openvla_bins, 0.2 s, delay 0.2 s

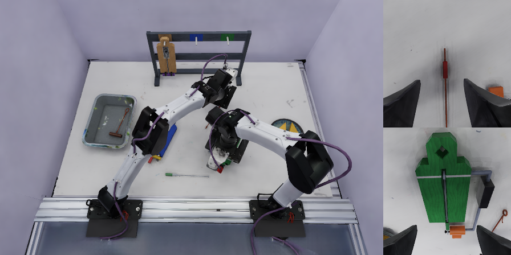R 149 58 972, 3 41 91, -89 -41 21, 86. L 123 -124 1078, 35 -17 92, 86 45 -24, 61. Camera 966, -1 -46 -89

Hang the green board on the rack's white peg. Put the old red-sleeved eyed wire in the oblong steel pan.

128 130 132 128 128 128 255 128 128 128 128 128 128 185
